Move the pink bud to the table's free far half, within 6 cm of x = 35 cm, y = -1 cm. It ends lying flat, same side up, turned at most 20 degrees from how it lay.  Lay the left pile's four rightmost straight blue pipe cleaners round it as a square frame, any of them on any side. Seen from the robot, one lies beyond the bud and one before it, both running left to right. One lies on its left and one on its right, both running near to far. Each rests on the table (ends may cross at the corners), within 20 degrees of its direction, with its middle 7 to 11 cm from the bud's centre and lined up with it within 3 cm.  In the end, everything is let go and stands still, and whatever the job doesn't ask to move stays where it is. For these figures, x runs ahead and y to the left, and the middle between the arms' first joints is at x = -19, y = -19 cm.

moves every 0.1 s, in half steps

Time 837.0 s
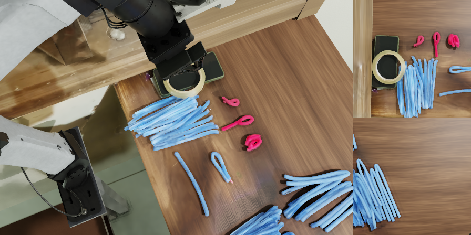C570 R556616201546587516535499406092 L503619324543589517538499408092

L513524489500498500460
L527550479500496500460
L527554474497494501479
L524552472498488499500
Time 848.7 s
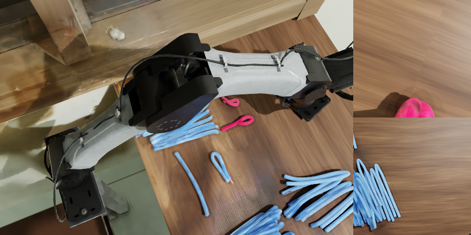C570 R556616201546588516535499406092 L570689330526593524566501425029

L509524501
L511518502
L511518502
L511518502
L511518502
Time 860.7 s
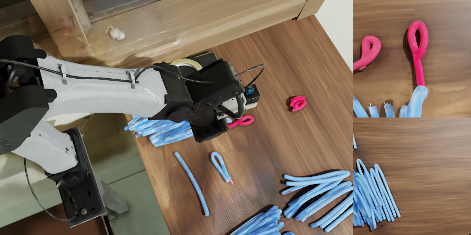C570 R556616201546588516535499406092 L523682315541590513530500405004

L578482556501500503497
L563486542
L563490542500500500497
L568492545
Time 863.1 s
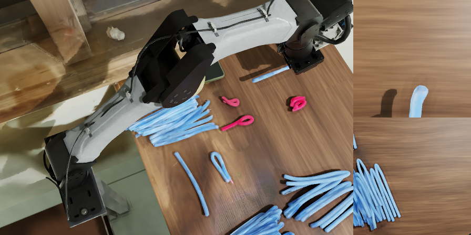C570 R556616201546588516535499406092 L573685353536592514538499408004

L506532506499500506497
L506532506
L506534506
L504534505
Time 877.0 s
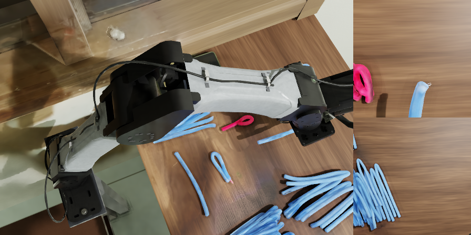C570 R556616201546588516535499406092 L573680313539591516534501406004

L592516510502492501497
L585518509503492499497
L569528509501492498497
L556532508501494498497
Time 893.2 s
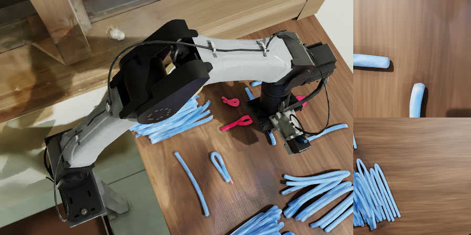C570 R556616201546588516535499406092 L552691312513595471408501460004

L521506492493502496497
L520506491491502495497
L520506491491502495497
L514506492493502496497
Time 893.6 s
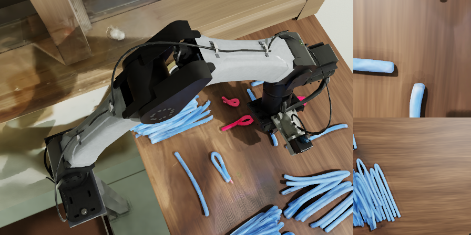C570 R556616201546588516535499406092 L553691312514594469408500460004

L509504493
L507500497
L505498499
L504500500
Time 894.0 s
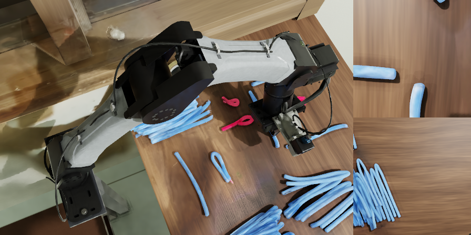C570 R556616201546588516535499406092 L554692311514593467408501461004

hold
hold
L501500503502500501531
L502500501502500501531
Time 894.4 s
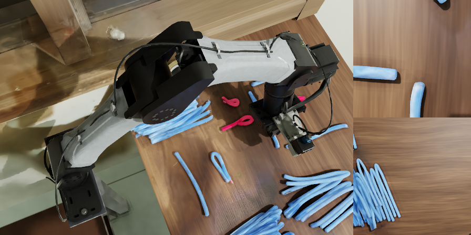C570 R556616201546588516535499406092 L554691311515593467408501461023

L501500503502500501519
hold
L496502502
L496502502
L497494501501500498500
L496488502
L497470501503500495500
L497454501505500491500
L485444502503484490500
L474434505502468489500
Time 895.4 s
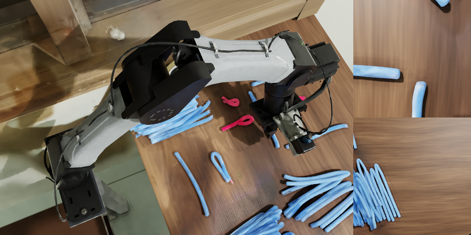C570 R556616201546588516535499406092 L554689311518593469409504459033

L459436506500452493500
L449446507498444496500
L440462506496440500500
L436472513495438501500
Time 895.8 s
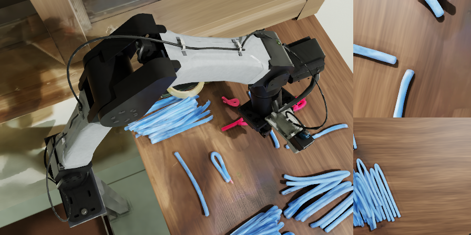C570 R556616201546588516535499406092 L549682309529592473420508440033

L434476517495436501500
L433480518495434501500
L433482518496434500500
L433486518496434500500
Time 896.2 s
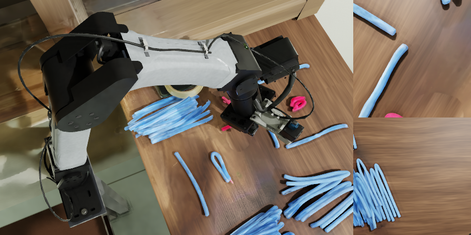C570 R556616201546588516535499406092 L541680310536591481440507420033

L431490517494434499500
L431494517493434500500
L431498517493434500500
L433500518496434500500
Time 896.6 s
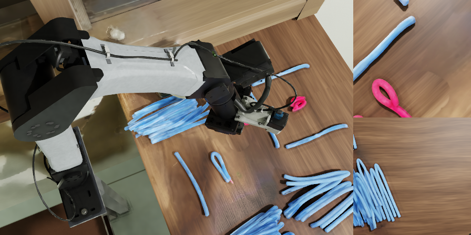C570 R556616201546588516535499406092 L533680311542590490465506407033

L430502519496434500500
L430504519496432500500
L431508522497432498500
L432510520497432498500
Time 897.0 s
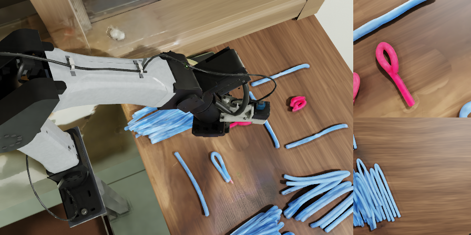C570 R556616201546588516535499406092 L524681312544590500492504400033

L437514521496436500500
L444516520497442498500
L449516519498450499500
L459512515498462499500
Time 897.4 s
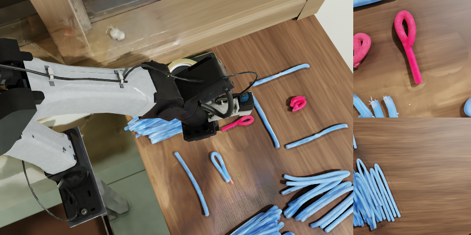C570 R556616201546588516535499406092 L518683313544590508516502401033

L466510515501468498500
L469508514501470498500
L465510512501470498500
L466510510501470498500
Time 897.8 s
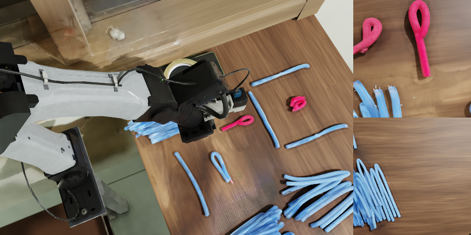C570 R556616201546588516535499406092 L516684314543589512525501403033

L464512509501472498500
L467510508501474498500
L473508507503480499500
L479504508503486499500
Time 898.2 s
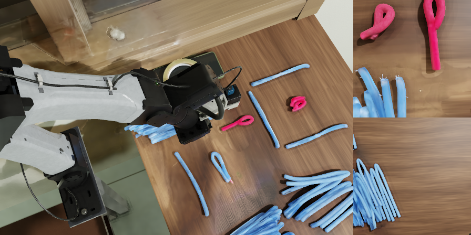C570 R556616201546588516535499406092 L514685315542589515535500406033

L482504508503490499500
L483504506503492499500
L483504506503492499500
L485502505503494499500
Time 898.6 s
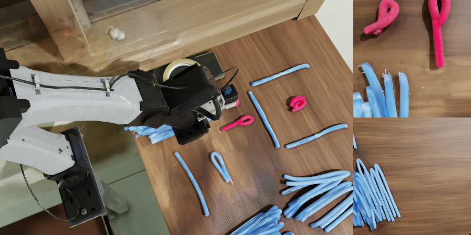C570 R556616201546588516535499406092 L512685315542589517537500407033

L491500504
L496500502
hold
hold
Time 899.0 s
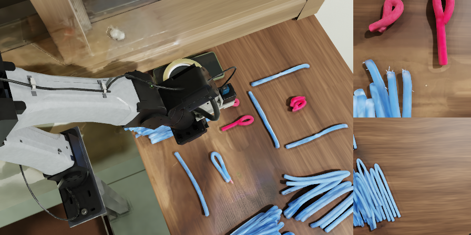C570 R556616201546588516535499406092 L512685315542589518538501407033

hold
hold
L515506506498500503488
L526512511499502506488
L531512514498502508494
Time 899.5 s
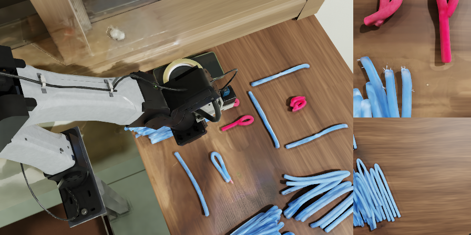C570 R556616201546588516535499406092 L511687315539590517538501407022

L535504516500502504500
L531500514499502502500
L523504509499502502500
L520504510499502502500
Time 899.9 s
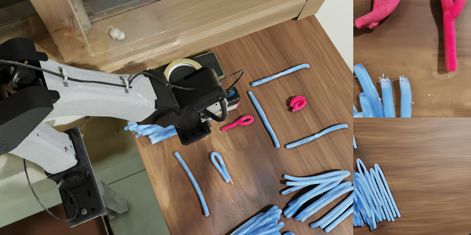C570 R556616201546588516535499406092 L513691316535592515538501407022

L520500510499502502500
L520500510
L518500508500502500500
L513500505499502502500
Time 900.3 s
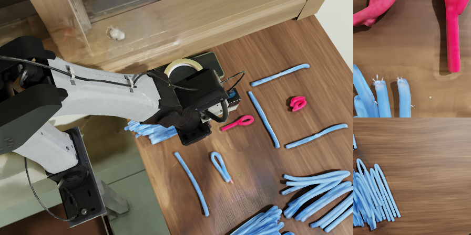C570 R556616201546588516535499406092 L513692316533593515538501407022

L513500505
L511504504
L511504504
L510504503
L509504505
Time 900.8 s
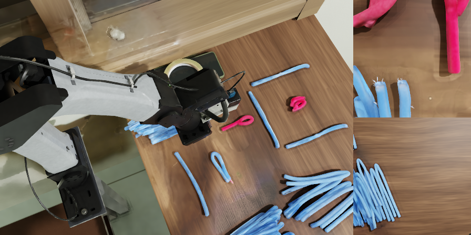C570 R556616201546588516535499406092 L513692316534593515538501407022

L509504505
L510504503
L510504503
L505504503
L502504501
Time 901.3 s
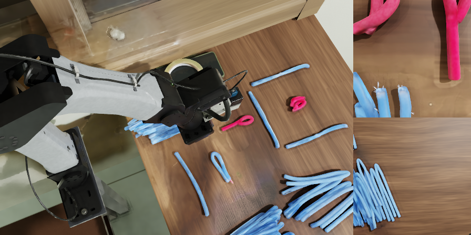C570 R556616201546588516535499406092 L514692316534593515538501407022

hold
hold
hold
hold
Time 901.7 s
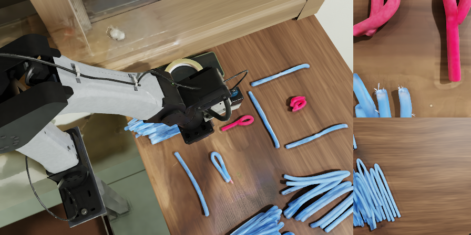C570 R556616201546588516535499406092 L514692316534593515537501407022

L498504499500500504478
L498504499500500504478
L498502496498500503495
L494502494
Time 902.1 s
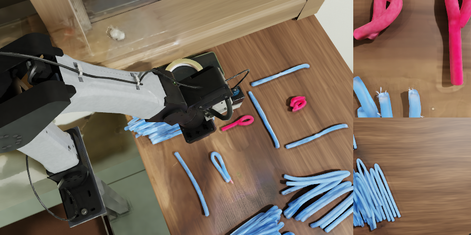C570 R556616201546588516535499406092 L515692317533593516538502407004

L496502495
L496502495
L498492496501500498497
L498484496501500494497
L503466499505500487497
L507448500507500481497
L507452500507500481497
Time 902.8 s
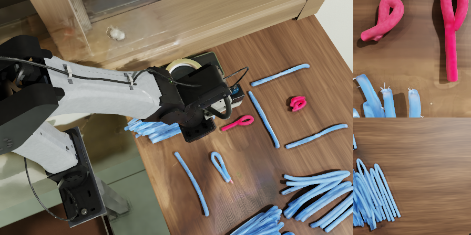C570 R556616201546588516535499406092 L515690317535592516538502407004

L504470498505500487497
L498486496501500494497
L498492496
L498490496
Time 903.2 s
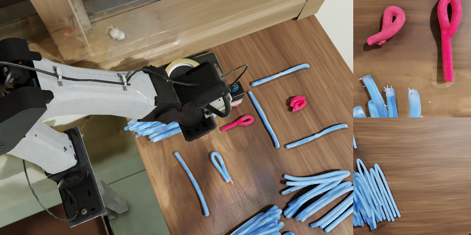C570 R556616201546588516535499406092 L515687317538591517538502407004

L499490497
L499490497
L501492498
L503496499
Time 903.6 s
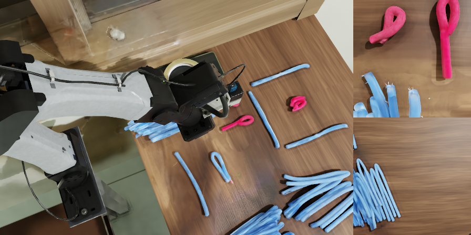C570 R556616201546588516535499406092 L515686317539590518538502407004

hold
hold
hold
hold
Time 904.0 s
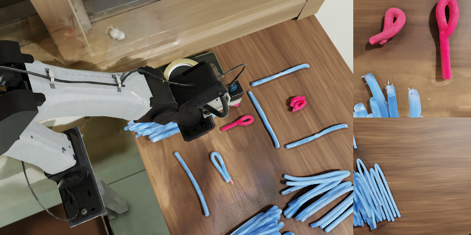C570 R556616201546588516535499406092 L515686317540590518538502407004

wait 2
L524488503505514499497
L546474504513528498497
L573466511519540495497
L594462514522550494497
L600472513522554494497
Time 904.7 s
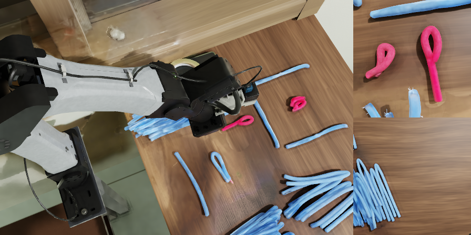C570 R556616201546588516535499406092 L524683319544588517523507403004

L602480512524556495497
L602484509524556495497
L602488509524556495497
L602488509525556494497
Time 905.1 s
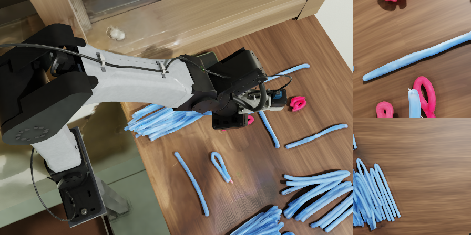C570 R556616201546588516535499406092 L536682320549586514502516401004

L603490507525558494497
L603490507525558494497
L605490507525558494497
L604490506525558494497
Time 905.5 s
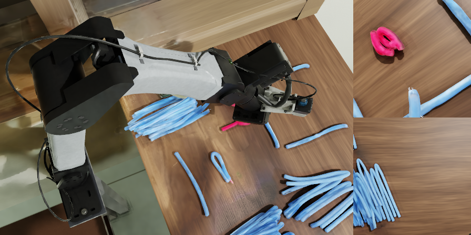C570 R556616201546588516535499406092 L552681323555583510475527407004

L604492506525558494497
L600494504524558495497
L597498502524558495497
L597500502522558494497
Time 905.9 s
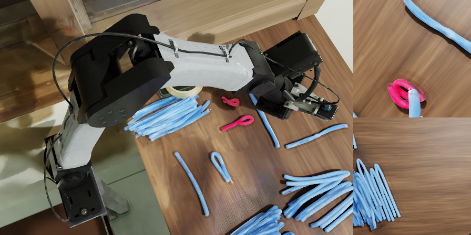C570 R556616201546588516535499406092 L567680325559581504454538420004

L596500499522558494497
L596500499522558494497
L596502499524558495497
L596508499523558493497
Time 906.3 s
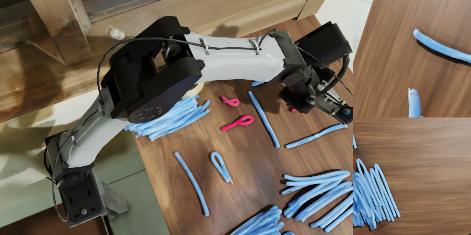C570 R556616201546588516535499406092 L579680327560580497438544435004

L592512499523556493497
L564514494517544494497
L553522492515540495497
L547524491512536495497
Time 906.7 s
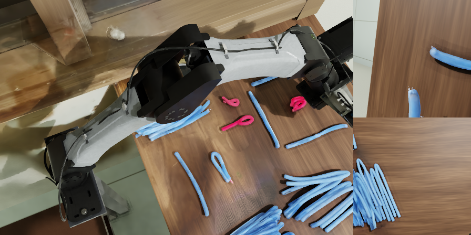C570 R556616201546588516535499406092 L591682328561579491427552456004

L546528493512534495497
L528536491507526500497
L518536490503518502497
L512532491501512503497
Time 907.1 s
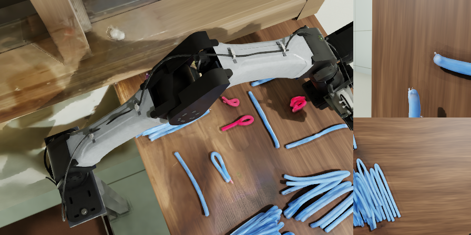C570 R556616201546588516535499406092 L594686329560579488423553465004

L511526490499508502497
L510526492499508502497
L508528491499506502497
L508532491499506502497
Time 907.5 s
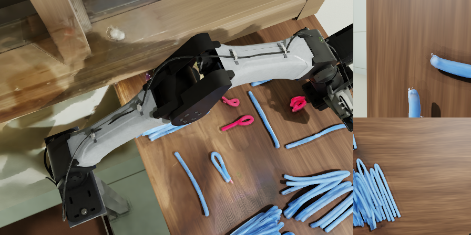C570 R556616201546588516535499406092 L594688328559580487422552466004

L508530491499506502497
L507528492499506502497
L507526492499506502497
L508520491499506502497
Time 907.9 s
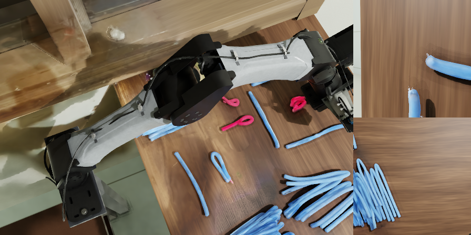C570 R556616201546588516535499406092 L594689328558580487422552465004

L510518492500506500497
L510516492
L505514491
L504506493
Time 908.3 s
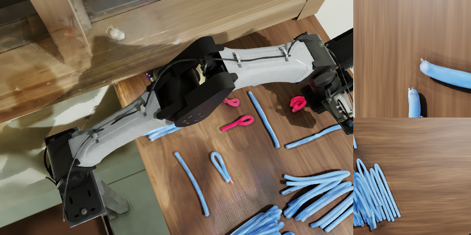C570 R556616201546588516535499406092 L595692328558580486421551467004

L504498498
hold
hold
hold
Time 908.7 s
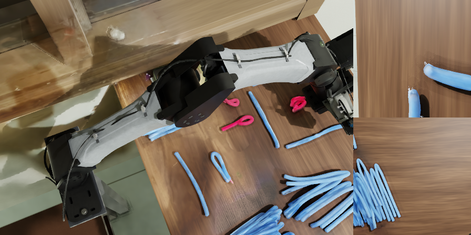C570 R556616201546588516535499406092 L595691327558580486421552468004

hold
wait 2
L505498503499500502516
L511494504499500502516
L509486505501500498511
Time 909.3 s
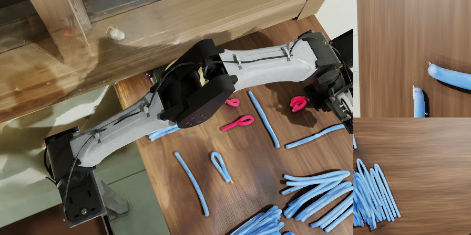C570 R556616201546588516535499406092 L596691328557581485420551468018

L500486500
L494472499
L490456497502500497500
L473424498498496496500
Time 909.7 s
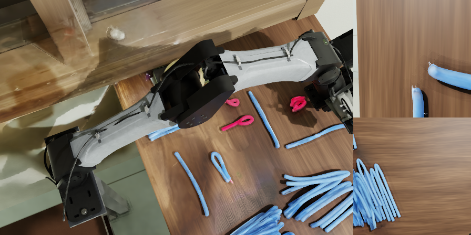C570 R556616201546588516535499406092 L595691327557581485420550467018

L456392500494492494500
L433362502491486492500
L416348504489482491500
L396360510487480490500
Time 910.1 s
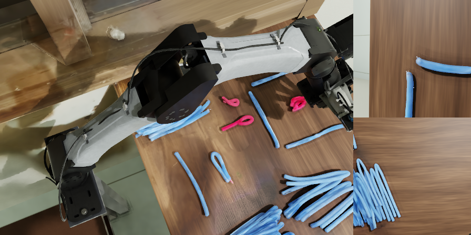C570 R556616201546588516535499406092 L585675324557580483421549463018

L385380518486478492500
L389408518487480495500
L404424513487482495500
L412434508487484495500
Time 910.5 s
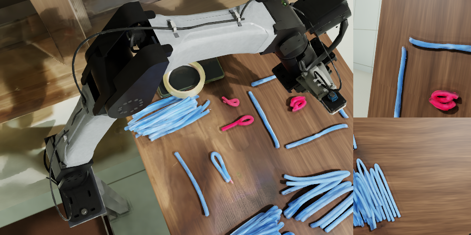C570 R556616201546588516535499406092 L570662326560578483425548454018

L437452504491488495500
L434450505491488495500
L424450503490486497500
L411442505489484498500
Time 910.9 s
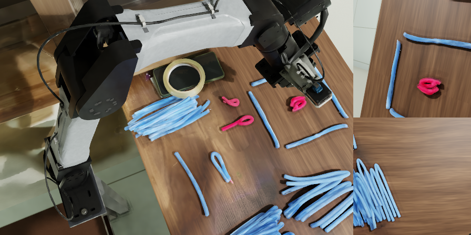C570 R556616201546588516535499406092 L560657327561577483427546449018

L431448506493486496500
L432448504491488495500
L427458501489488498500
L422460502489488498500
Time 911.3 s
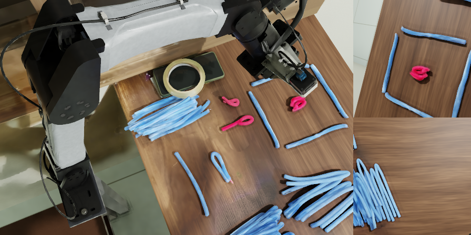C570 R556616201546588516535499406092 L551650327562576483430544444018

L432458501493488496500
L450470498495492497500
L455478497494492499500
L457484498494492499500
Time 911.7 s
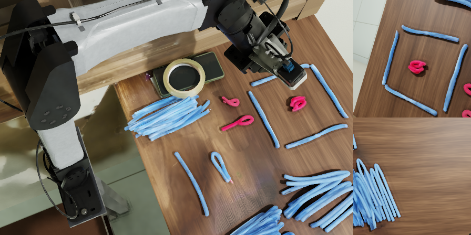C570 R556616201546588516535499406092 L546646328564575483432544441018

L454482498494492499500
L459478499497492498500
L462480498497492498500
L462484498496492500500
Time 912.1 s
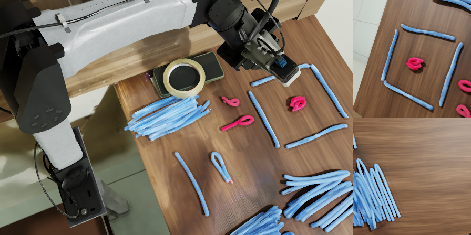C570 R556616201546588516535499406092 L542643328564575483433544440018

L462488498496492500500
L463486499496492500500
L466488498496494500500
L473490498497494498500
